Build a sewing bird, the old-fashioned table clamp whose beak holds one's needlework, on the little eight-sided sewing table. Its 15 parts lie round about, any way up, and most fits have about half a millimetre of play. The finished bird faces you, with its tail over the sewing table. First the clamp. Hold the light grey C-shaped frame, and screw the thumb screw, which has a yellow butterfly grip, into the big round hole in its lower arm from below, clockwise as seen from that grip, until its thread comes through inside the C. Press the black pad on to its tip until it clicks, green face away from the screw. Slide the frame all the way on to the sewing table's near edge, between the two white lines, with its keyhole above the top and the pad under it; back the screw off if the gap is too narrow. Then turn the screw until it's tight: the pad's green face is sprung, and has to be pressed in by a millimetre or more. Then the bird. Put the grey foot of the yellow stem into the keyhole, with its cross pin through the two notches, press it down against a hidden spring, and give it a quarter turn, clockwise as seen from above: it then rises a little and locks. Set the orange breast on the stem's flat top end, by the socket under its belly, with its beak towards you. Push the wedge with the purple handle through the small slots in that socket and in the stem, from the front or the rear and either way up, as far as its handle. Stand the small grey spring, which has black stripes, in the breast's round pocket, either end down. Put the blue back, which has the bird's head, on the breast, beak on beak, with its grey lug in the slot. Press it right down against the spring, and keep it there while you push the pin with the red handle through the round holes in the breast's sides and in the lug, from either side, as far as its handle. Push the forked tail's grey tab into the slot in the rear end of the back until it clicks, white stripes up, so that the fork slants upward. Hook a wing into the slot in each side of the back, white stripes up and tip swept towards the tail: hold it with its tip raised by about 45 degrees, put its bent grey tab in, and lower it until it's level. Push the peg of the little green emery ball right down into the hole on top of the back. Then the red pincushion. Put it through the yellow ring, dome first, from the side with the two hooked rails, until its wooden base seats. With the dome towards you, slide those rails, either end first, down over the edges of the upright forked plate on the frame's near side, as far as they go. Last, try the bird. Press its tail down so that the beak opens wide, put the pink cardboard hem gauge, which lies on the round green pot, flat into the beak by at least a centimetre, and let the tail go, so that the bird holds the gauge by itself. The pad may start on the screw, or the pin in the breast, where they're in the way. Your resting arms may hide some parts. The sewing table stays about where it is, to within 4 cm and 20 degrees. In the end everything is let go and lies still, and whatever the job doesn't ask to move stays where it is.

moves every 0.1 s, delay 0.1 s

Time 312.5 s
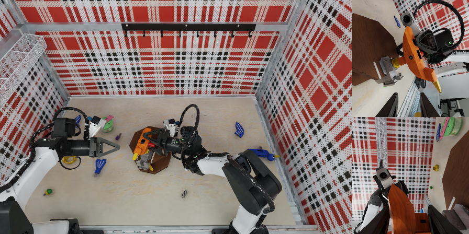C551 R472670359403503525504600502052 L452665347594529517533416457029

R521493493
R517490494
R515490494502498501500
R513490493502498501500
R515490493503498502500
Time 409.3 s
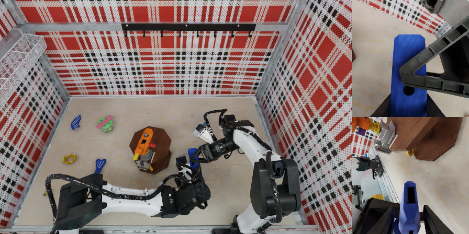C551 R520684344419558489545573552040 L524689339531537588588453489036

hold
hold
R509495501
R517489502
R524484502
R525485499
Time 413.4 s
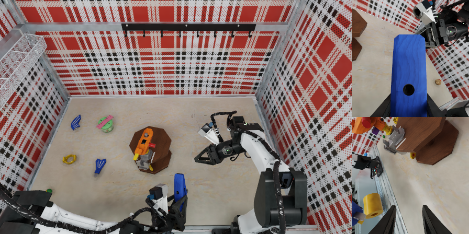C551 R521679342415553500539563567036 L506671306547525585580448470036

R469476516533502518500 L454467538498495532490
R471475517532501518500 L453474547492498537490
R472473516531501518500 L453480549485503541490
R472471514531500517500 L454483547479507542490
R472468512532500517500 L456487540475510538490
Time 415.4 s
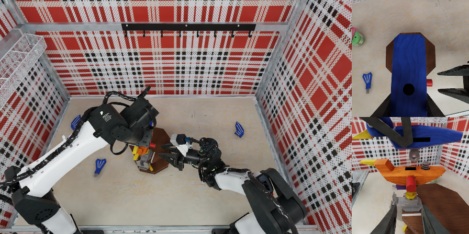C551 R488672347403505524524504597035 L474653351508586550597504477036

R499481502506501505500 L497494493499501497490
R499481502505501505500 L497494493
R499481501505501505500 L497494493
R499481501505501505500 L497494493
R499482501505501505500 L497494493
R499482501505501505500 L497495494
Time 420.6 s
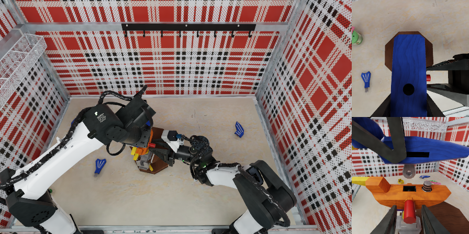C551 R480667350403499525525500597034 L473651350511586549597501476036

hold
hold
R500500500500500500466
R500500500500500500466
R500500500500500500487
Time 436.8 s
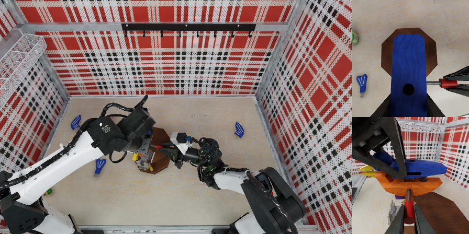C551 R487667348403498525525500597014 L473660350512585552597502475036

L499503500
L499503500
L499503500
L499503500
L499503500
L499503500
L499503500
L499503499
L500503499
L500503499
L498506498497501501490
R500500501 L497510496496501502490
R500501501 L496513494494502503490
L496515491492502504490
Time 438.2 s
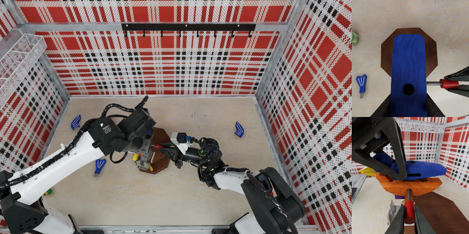C551 R487667348403498525525500597014 L473661350511585552597502475036

L495517490490502505490
L494520488489502506490
L494520489489502506490
R500502501 L493522487488503507490
L492524486487503507490
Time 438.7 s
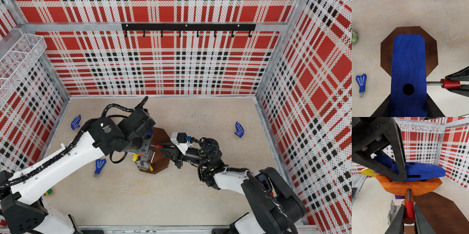C551 R487667348403498525525500597014 L473661350512585551597502475036

R500502501 L492526486487503508490
R500502501 L492527485486503508490
R500502501 L492529484485503509490
R500502501 L491531483484503510490
R500502501 L491530483485503510490
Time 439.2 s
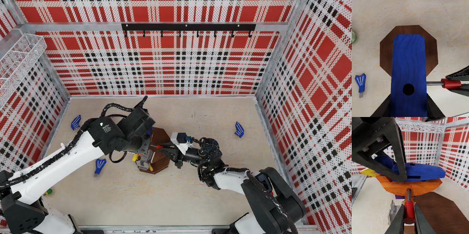C551 R487667348403498525525500597014 L473662350512586549597501474036

R500502501 L491530483485503510490
R500502501 L491530483485502510490
R500502501 L491530483485502510490
R500502501 L491530483485502509490
L491530483485502509490
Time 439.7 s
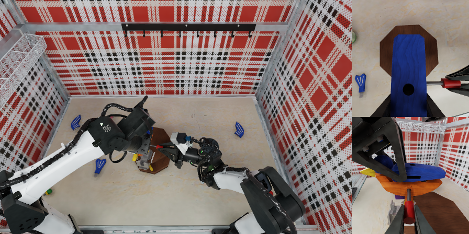C551 R487668348403498524524500597014 L473662350512586549596501474036

L491530483485502509490
L491529483485503510490
L492530483485503510490
R499501501 L491529483485503510490
R498501501 L491529483485502509490
R497501502 L491529483485502509490
R497500502 L491529483485502509490
R496500503 L491528483486502509490
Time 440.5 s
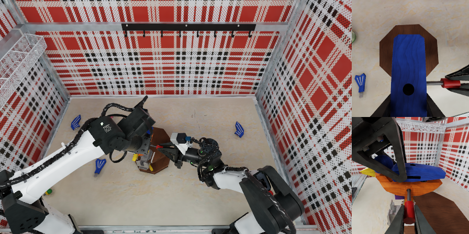C551 R487668348403498524524499597014 L473662350512586549596501474036

R495500503 L491528483486502509490
R494500503 L491528483486502509490
R492499504 L491528483486502509490
R491499505 L491528483486502509490
R489499505 L491527483486502509490
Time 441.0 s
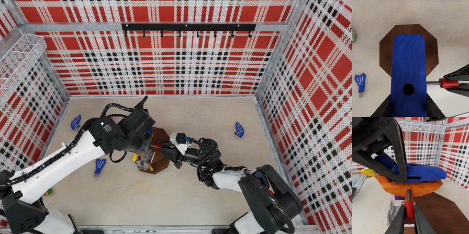C551 R486668348403498524524499597014 L473662350512586549596501474036

R489499505 L491528483486502509490
R489499505 L491527483486502509490
R489499505 L491527483486502509490
R489499505 L491527483486502509490
R488499505 L492527483486503509490
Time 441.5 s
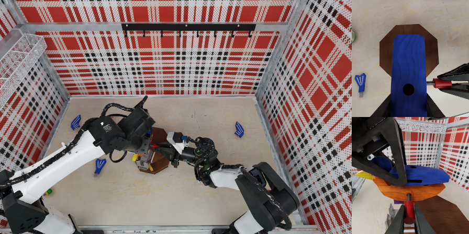C551 R484668349403498524524499597014 L473662350512587549597501474036

R487499505 L492527482486503509490
R500500500500500500490 L492528482486503509490
R500500500 L493528482486503509490
L493528482486503509490
L493528482486503509490
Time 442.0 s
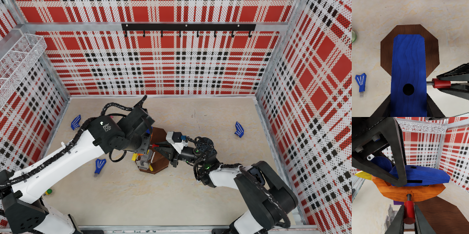C551 R483668349403497524524499597014 L472662350512587549597501474036

L492528482486503509490
R499500500499501499490 L492528483486503509490
R499499500499501498490 L492528482486503509490
R499498501499502496490 L493528482486503509490
R499498500498502495490 L493528482486503509490
R498498501499502495490 L492528483486503509490
R496498502499502496490 L492527483486502509490
R494498502500501497490 L492527483486502509490
R494498502 L492527482486503509490
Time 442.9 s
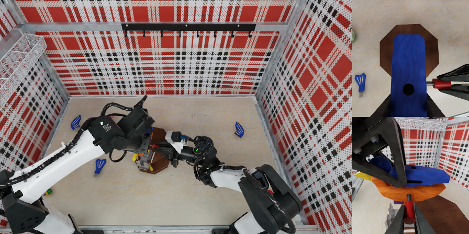C551 R483668349403501525525500597014 L473662350512587548597501474036

R494498502 L492527482486503509490
R493498503 L492527482486503509490
R492498503 L492527482486503509490
R492498503 L492527482487503509490
R491498503 L493527482486503509490
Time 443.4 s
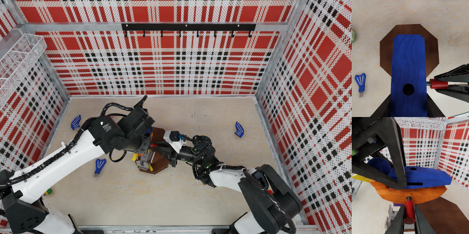C551 R482668349403502526526500597014 L473662350512587548597501474036

R490498504 L492528482486503509490
R490498504 L492527483486502509490
R490499504 L492527482486502509490
R490499503 L493527482486503509490
R490499503 L492527482486503509490
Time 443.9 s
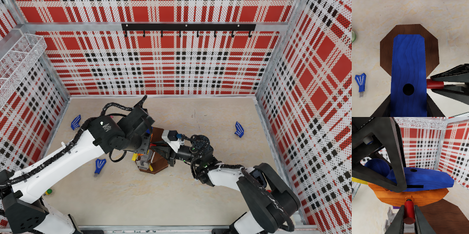C551 R480668350403502526526500597014 L472662350512587548597501474036

R491499503 L492528482486502509490
R493498503 L492527482486502509490
R494499502 L492527482486502509490
R494499502 L492527483486502509490
R494499502 L492527483486502509490
R495498502 L492527483486502509490
R495499502 L492527482486502509490
R495499502 L492527482487502509490
R495499502 L492527482487502509490
R495499502 L492527483486502509490
R495499502 L491527483486502509490
R495499502 L491527483486502509490
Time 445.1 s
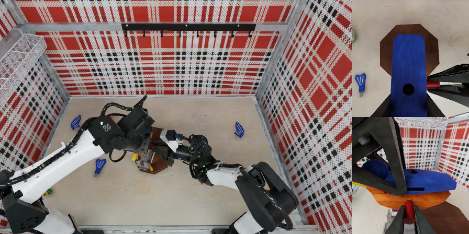C551 R479668350403502526526500597014 L472662350512587548597501474036

R496499502 L492528483486502509490
R497499502 L493528482487503509490
R497499502 L493528482486503509490
R498500501 L493523485488502508490
R499500501 L494519487490502507490
R499500501500500500515 L495514489492502506490
R499500501500500500515 L495510491494501505490
R499500501500500500513 L496505493495501503490
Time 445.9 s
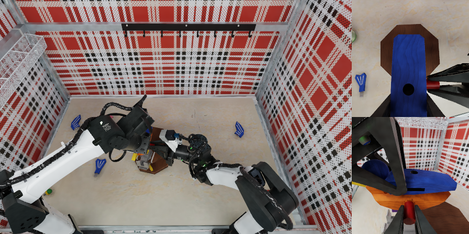C551 R478667350403502525525499597027 L472662350512587548597501474036

L496501495497500502490
R510501499 L497498497499500501490
R517501497 L498495498
R521501494 L498493498500500500490
R519501493 L497494498
R517500492 L497495498500500500490
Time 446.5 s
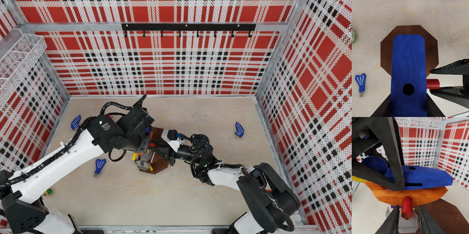C551 R482667350404502527526499596028 L472661350513587548597500474036

R515501492 L498493499
R516502492 L498492499501500500490
R515502492 L499491499
R514502491 L499490500502500499490
R515503492 L499489501
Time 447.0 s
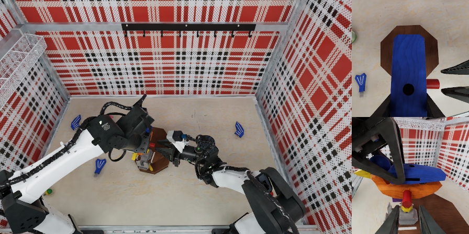C551 R485667349404502526526499596028 L472661350513587548597500474036

R514502492 L499488502503499499490
R511503493 L499488501503500499490
R508503494 L499488501503500499490
R506504494 L498488502503499499490
R506504495 L498488502503499499490
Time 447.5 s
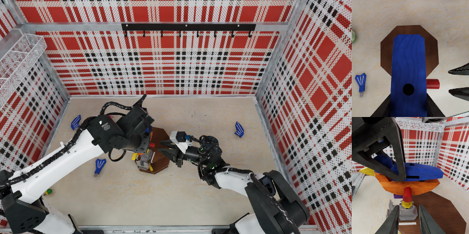C551 R487666349403501526526498597028 L472661350513587548597500474036

R506504495 L498488502503499499490
R506504495 L498488502503499499490
R506504495 L498488502503499499490
R506504495 L499488502503499499490
R505503496 L499489502503499499490
R503501498 L499489502503500498490
R501501499 L499489502503500498490
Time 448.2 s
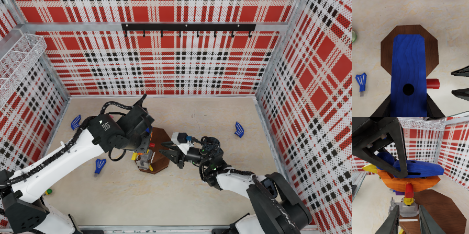C551 R489667348403502525525499597028 L472661350512587548597501474036

L499489502503500498490
L499489501503500498490
L499489501503500498490
L500489501503500498490
L500489501503500498490
L499489501503500498490
L499489501503500498490
L499489501503500498490
L499489501503500498490
L499489501503500498490
L499489501503500498490
L499489501503500498490
L499492501502500499527
L500495501501500499527
L500495501502500499524
L500504499
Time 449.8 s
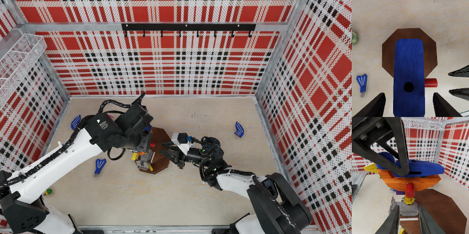C551 R489667347403502525525499597028 L472657351514585551597499474062

L500499495
L499491492497500502500
L498481489496500502500
L499481486495500503500
L500500489493500505500
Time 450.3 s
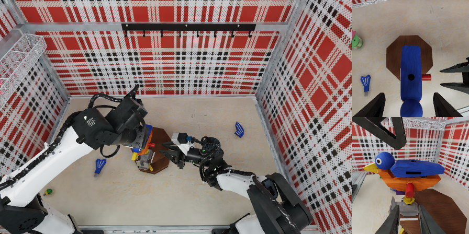C551 R489667347403502525525499597028 L471645349518582554597497474062

L501517493492500507500
L501526496492500508500
L504525499493499506500
L506522500494499504500
L507520501495500504500
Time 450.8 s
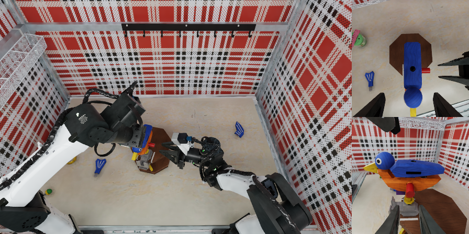C551 R489667347403502525525499597028 L469644346515584552597499474062

L507520501495500503500
L507519501495500503500
L507519501496500503500
L508519501496500503500
L507519501496500503500
L508519501496500503500
L507519502495500503500
L507519502495500503500
L507519502495500503500
L507519502496500503500
L508519502496500503500
L507518501496500503500
L506516501496500502500
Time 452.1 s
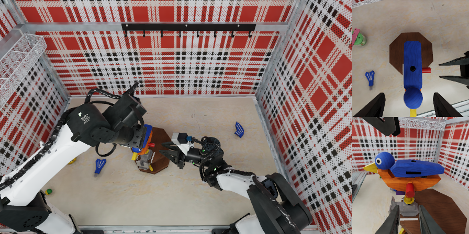C551 R489667347403502525525499597028 L470645347514585551597500474062

L506516501496500502500
L506516500496500502500
L506515500496500502500
L506515500496500502500
L506515500496500502500
L506515500496500502500
L505515500497500502500
L505513500497500501500
L504509500
L504505500
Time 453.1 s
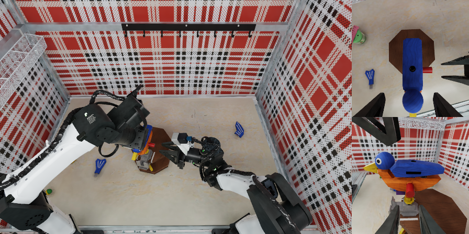C551 R489667347403502525525499597028 L470648347512586549597502474062

L504504500
L493496508498498499486
L482488516497495500486
L464498515496493500492
L449515510495493501500
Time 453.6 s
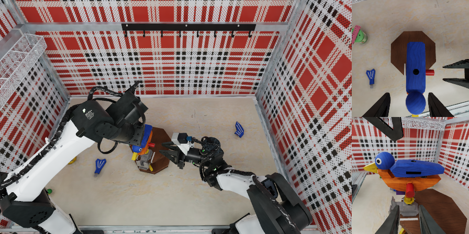C551 R489667347403502525525499597028 L466645351510586549598500480049

L441539495494495502500
L444544489497497499500
L449545489501498496500
L452545494503499495500
L454548498503499495500
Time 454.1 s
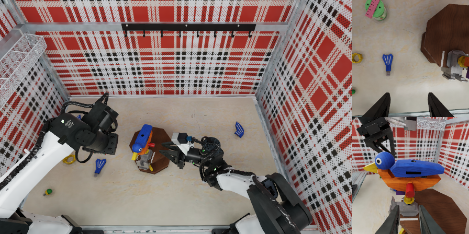C551 R489667347403502525525499597028 L438667345499592539600504492049

L456551499503499496500
L463556498504500496500
L468559496505502496500
L475562497506503496500
L479563500506503497500
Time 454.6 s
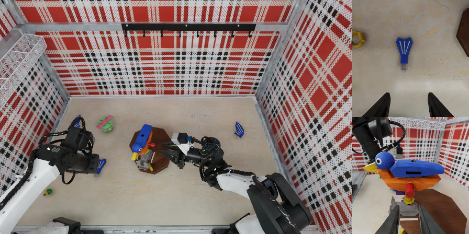C551 R489667347403502525525499597028 L418694338497594534600503501049

L491548511507504497500
L499532521509505497500
L505516527510505497500
L505511523509504498500
L504506516506502498500
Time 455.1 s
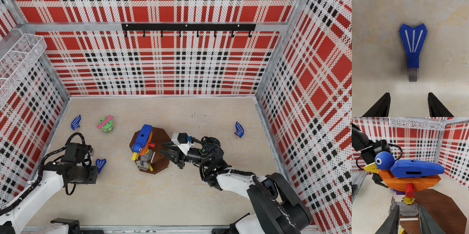C551 R489667347403502525525499597028 L415710340498593536600502499049

L503503510505502498500
L503501506504502498500
L503501504503502498500
L502502502
L502502501
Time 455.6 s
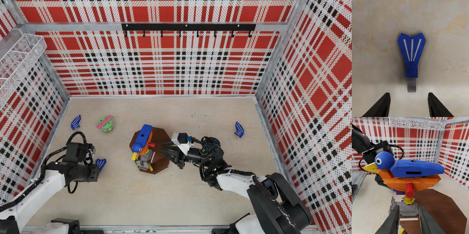C551 R489667347403502525525499597028 L415710342499592539600502499049

L502502501
L502502501
L502502501
L502502501
L502502501
L502502501
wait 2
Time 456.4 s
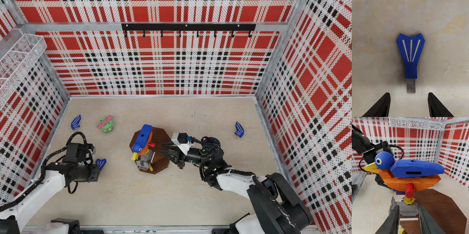C551 R489667347403502525525499597028 L415711342500592539600501498049

hold
hold
hold
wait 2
L499507504
L499513507
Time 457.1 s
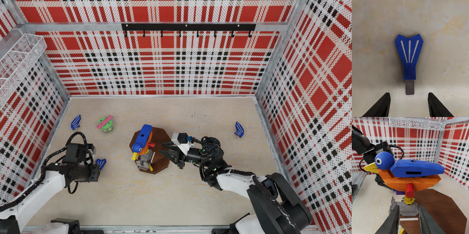C551 R489667347403502525525499597028 L415711343501591540600500497049

L500518509499501500500
L501514508
L501510509
L501508508
L501511506
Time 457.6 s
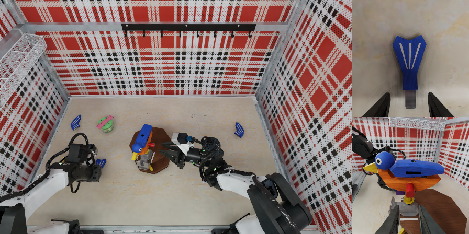C551 R489667347403502525525499597028 L415716345501592540600500497049

L501512505
L501510505
L501509506
L500509505
L500508503
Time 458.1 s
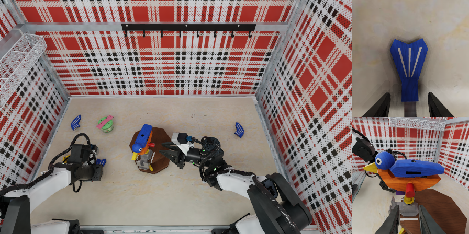C551 R489667347403502525525499597028 L415719347501592540600500496049

L500506501
L501503501
L501503500
L501504499
L501504500
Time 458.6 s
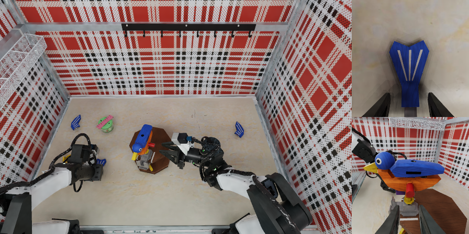C551 R489667347403502525525499597028 L415719347501591541600500497049

L501504499
L500504499
L500504499
L500504499
L501504499
L501504499
L500503499
L500502499
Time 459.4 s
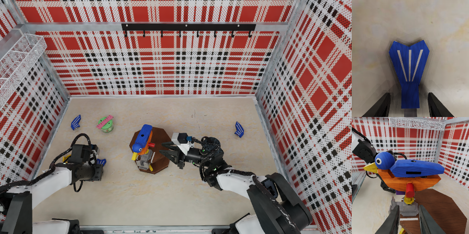C551 R489667347403502525525499597028 L415720347501592540600500496049

L501502499
L500502499
L501502499
L501502499
L500502499
L500502499
hold
L501502499
L501502499
L500502499
L500502499
L501502499499500501460
L500502499499500501460
L500502499499500500473
L500502499499500500482
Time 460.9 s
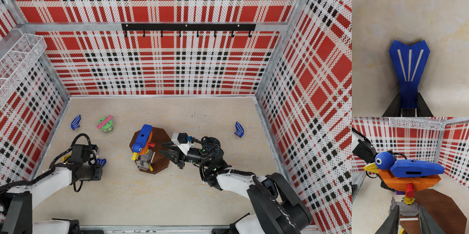C551 R489667347403502525525499597028 L415720347501592540600500496019

L500502499500500501482
L500502499499500501482
hold
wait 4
R503498510492502501500 L500495499
R506495519484503503500 L500488499
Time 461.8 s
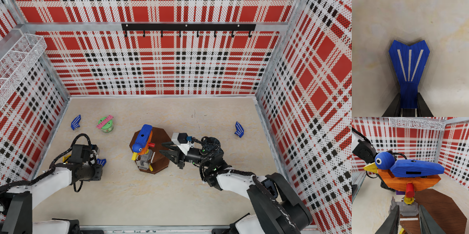C551 R489668348403502526526500597028 L415720347501592540600500496019

R510490535472505506500 L503472504500501500490
R511486545462506508500 L507456510
R511489551454506509505 L521446531504504497490
R511494551449506509505 L534446545504506495490
R511498550446505509500 L542454552502507494490
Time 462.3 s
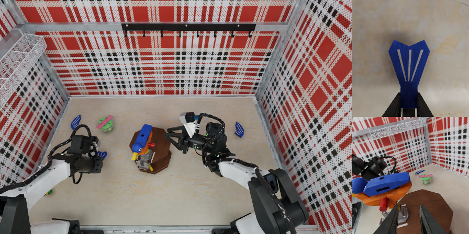C551 R495660365406504534533538586032 L420705357504590543600500492019

R511500549445505509500 L545460552500508494490
R512501548445505509500 L545460551501508493490
R512501548444506510500 L545458552502508493490
R510502548444506510500 L546457552502508492490
R507503548445506510500 L547457552501509492490
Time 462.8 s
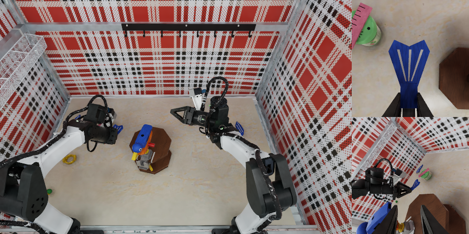C551 R500654387408514538531584545032 L438690382515587546598494480019

R495510535457504507500 L552457544501511492490
R485516522470502504500 L557456536502513491490
R481519509481500502500 L566457516502516490490
R480516507489499501500 L573457501503519489490
R485509506494500500500 L573461487503520488490
